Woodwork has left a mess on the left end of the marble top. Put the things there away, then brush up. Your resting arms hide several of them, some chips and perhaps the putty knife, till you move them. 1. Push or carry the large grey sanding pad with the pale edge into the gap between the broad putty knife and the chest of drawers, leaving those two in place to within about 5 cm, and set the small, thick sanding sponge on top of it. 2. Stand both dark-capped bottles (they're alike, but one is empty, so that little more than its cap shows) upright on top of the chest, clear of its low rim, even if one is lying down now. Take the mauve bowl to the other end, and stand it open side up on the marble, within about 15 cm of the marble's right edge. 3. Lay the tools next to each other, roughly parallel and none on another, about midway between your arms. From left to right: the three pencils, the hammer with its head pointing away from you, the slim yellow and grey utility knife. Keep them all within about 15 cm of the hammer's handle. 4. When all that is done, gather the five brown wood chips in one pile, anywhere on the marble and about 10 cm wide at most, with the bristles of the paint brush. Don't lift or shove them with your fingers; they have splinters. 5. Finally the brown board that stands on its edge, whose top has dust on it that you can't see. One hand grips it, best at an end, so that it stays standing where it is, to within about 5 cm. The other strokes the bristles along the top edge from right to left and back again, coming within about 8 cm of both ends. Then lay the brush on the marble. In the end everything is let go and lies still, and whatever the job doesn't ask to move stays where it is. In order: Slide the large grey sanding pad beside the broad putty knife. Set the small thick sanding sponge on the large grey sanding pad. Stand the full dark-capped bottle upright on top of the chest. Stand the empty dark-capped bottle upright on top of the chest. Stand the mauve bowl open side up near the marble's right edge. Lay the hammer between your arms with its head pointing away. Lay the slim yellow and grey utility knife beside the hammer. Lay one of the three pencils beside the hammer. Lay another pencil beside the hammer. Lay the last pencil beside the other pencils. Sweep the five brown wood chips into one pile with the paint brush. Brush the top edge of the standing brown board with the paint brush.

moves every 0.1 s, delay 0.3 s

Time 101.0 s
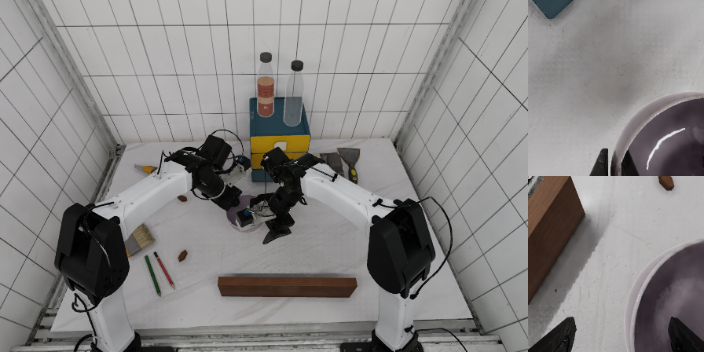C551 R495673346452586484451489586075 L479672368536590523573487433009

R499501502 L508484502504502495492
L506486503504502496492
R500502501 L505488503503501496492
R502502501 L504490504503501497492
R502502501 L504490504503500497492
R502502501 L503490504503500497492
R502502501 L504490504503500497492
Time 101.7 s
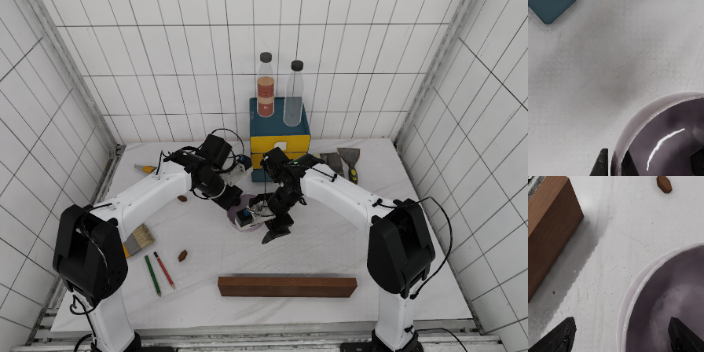C551 R494672346451586484451487586075 L480671368538589524572487432009

R502502501 L504490504503500497492
R502502501 L503490504503500497492
R502502501 L503490504503500497492
R502502501 L503491503503500497492
R502502501 L503490504503500497492
R502502500 L503491503503500497492
R501502500 L503491503503500497492
R501502500 L503491503503500497492
R502502500 L503491503502500497492
R502502500500500499460 L503491503502500497492
R502502500500500499460 L502492503502500498492
R503503497499500498460 L501492504502500498492
R505503496498500497464 L498492506502498498492
R505503497497502498471 L497493506502498498492
R506500504496507499481 L497492507500494497492
R507499507496510500484 L496492508500492497492
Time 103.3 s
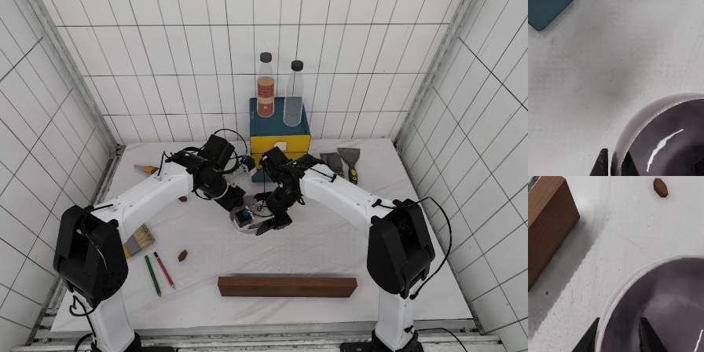C551 R492673344452586484444484582020 L482670367540589522567489427009

R507499508495510500484 L496492508500492497492
R507499508495510500484 L496492507499492497492
R506499508495510500490 L496492507499492497492
R506499508495511500490 L495492508499492497492
R506499508495511500490 L495493508499492497492
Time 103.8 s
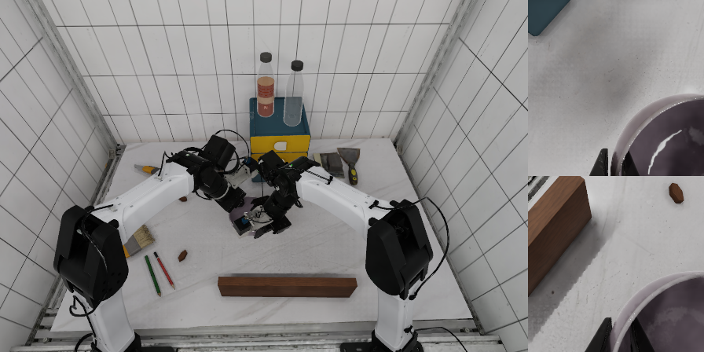C551 R492673343453586483442484580016 L483670367540589523566490425009

R506499508495511500490 L495493508499492496492
R506499508495511500490 L495493507499492496492
R506499508495511500490 L495493507499492497492
R506499508495511500490 L495493507499492497492
R506499508495511500490 L495493508499492496492
R506499508495511500490 L495493507499492496540
R506499508495511500490 L495493507499492497540
R506499508497509500489 L494495506499492498528
R497493502502501502489 L494504504498495501500
R491490497504496503489 L493512502496496502500
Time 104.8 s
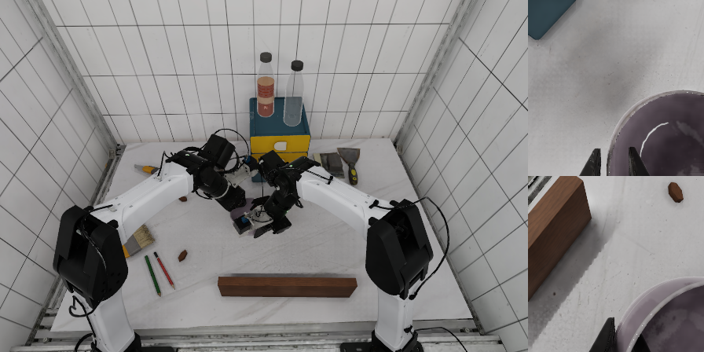C551 R495675345453586482449490586012 L483667368543587525567488427046

R489490496505494503490 L493515501495496503500
R489490496505493503490 L493515502496496503500
R489490496506492503490 L492515502496496504500
R489490496506492503490 L492515502496496504500
R489490496506492503490 L492503500497497502500
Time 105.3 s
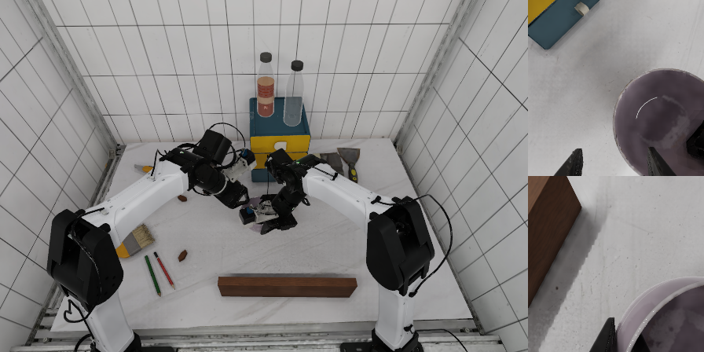C551 R497675347453587483457494590012 L484665368545585527568487428048

R489490496506492503490 L491492499498498500500
R489490496506492503490 L484480496
R489490496506492503490 L477473492498498502500
R496491504506496502490 L465476503497498504505
R505491514506501502490 L458484515496499507505
R517491527506510501490 L447503534495499510510
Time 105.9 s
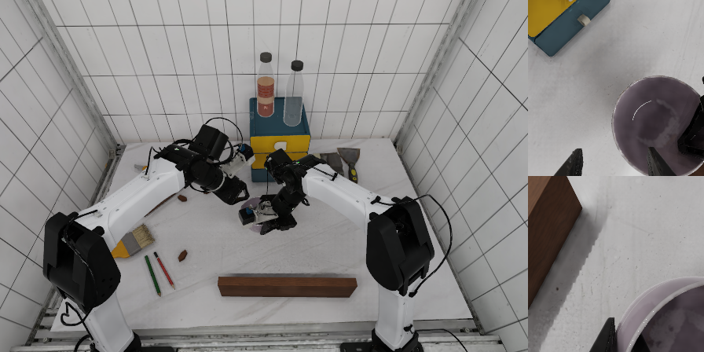C551 R496675346453587483455493589012 L482656369548582530568487428048

R525490535506516500490 L442524545493499512508
R540490548506527498490 L439551548489500514506
R550489555506534497490 L437563545488501514500
R560489557506539497490 L436567541490501513500
R565490555506542497490 L435565539492502512500
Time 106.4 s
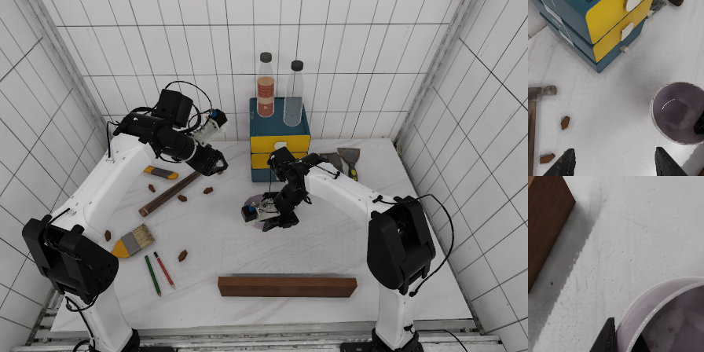C551 R501676353453587489464492593012 L464642384544580540572495431061

R569492551505543497490 L436566534493502511500
R571492548505543497490 L437568531493502510500
R574491544505543498490 L444573520491502509500
R577490541506544498490 L451574515490502508500
R580488536507544498490 L466572508490502507500
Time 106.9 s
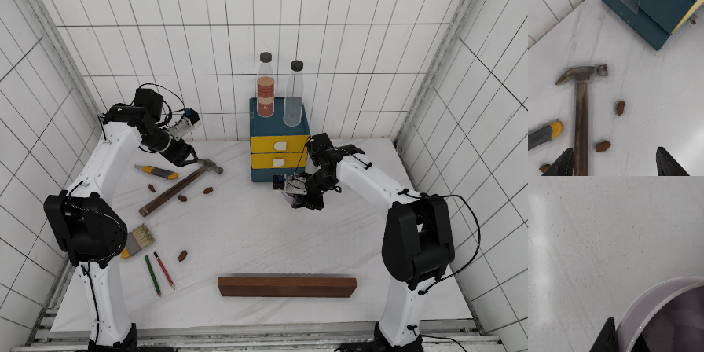C551 R526677373459590512513492599012 L439657400535585539574501432062

R581488533508544498490 L477572503489501507500
R583489528509544499490 L487566498489500506500
R584491525510544499490 L490559497489500505500
R585496520510544498490 L491551496490499504500
R586498517511543498490 L492545496490499504500
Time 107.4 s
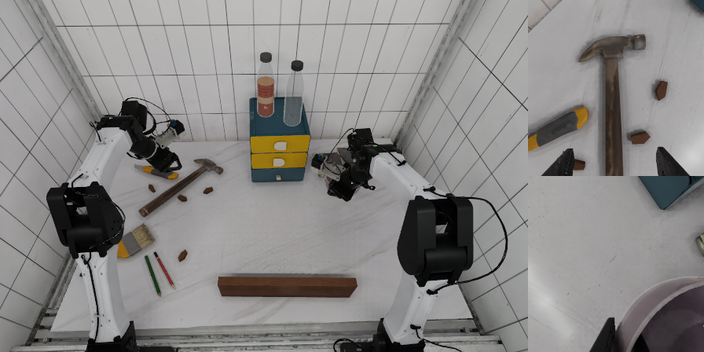C551 R556678385474591531562492578012 L427671405530588538573504432062

R580502513511540498490 L492544493490499504500
R576503510512537497490 L492542492489499503500
R559509509511529497490 L492543492489499503500
R546516509510523496490 L492541491489499503500
R527516511509514496490 L492541491489499503500
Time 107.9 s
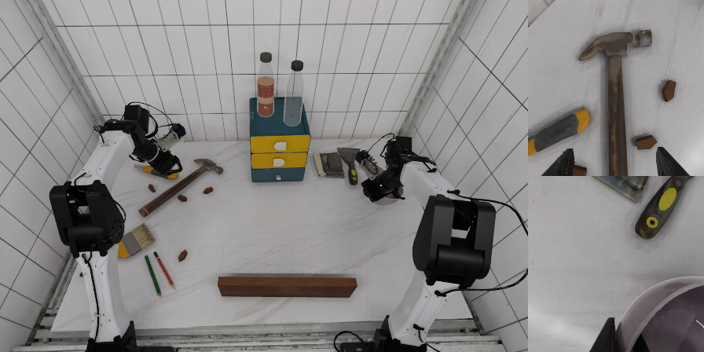C551 R587685387493591541593491537012 L426673407530587538573505431062

R516516513508509496490 L493541491488499503500
R510515513507505497490 L493542491488499503500
R507514513507503497490 L493542490488499503500
R507513510506503497490 L492541491488499503500
R505517507504502498490 L492541491488499503500
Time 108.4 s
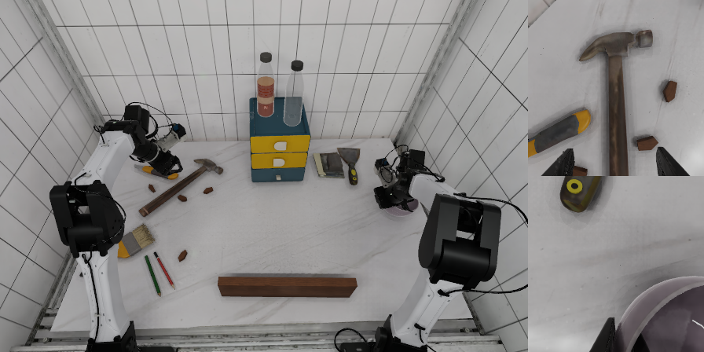C551 R596693387500589545597490520012 L426673407530587539573505431062

R504516503502502498490 L493541491488499503500
R503516501 L493541491488499503500
R502516499 L493541490488499503500
R502515497 L492541490488499503500
R501515497498502500490 L492541490488499503500
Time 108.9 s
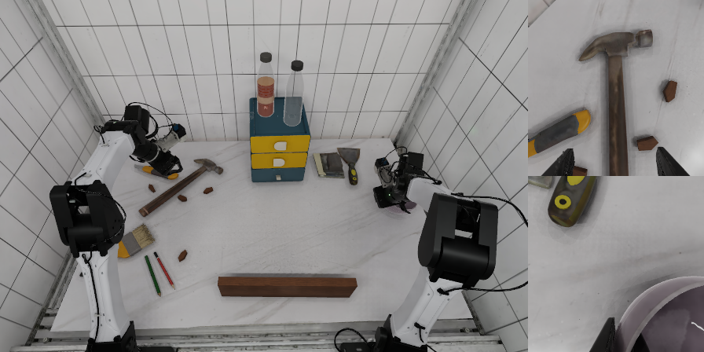C551 R597693390503586551597486518012 L426673407530587539573505431062

R501515496498502500490 L492541490488499503500
R501515496498502500490 L493541491488499503500
R501516496498502500490 L493541490488499503500
R501515496498502500490 L494537490489499503500
R501515496498502500490 L494531490490499503500
R501516496497502500490 L495529490491499503500
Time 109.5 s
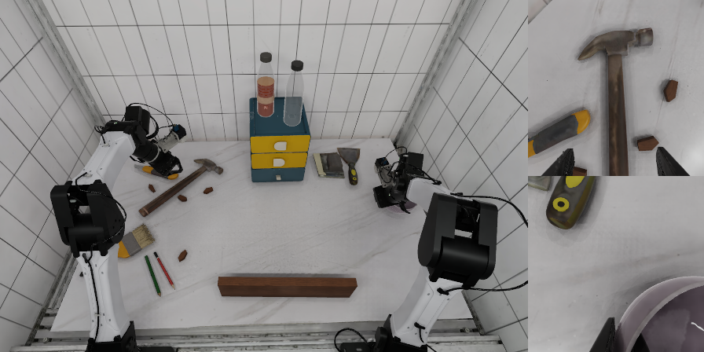C551 R597693390503586551597485518012 L426676407530588537572504431062

R501515496497502500490 L495529490491499502500
R501515496497502500490 L495529490491499502500
R501515496497502500490 L495528491491499502500
R501515496497502500490 L495527491491499502500
R501515496497502500490 L495527491492499502500
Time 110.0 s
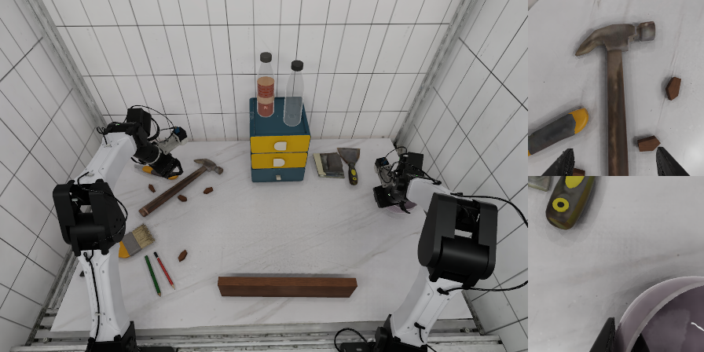C551 R597693391503586551597485518012 L426677407529589536573504431062

R501515496498502501490 L495527491492499502500
R501514495497501501490 L495527491491499502500
R500514493497501502490 L495525492492499502500
R499514492496501502490 L495525493492499502500
R499514491496500502490 L495525493492499502500
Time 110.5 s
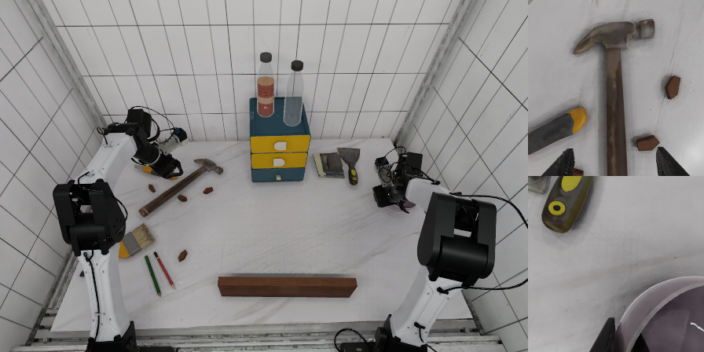C551 R598693392505585553597484517012 L426677406529589536573504431062

R498514491495500502490 L495525493492499502500
R498514491495500502490 L495525493492499502500
R498514491495500502490 L496525493492499502500
R498514491495500502490 L496523493493499502500
R498514491495500502490 L497516494495500501500
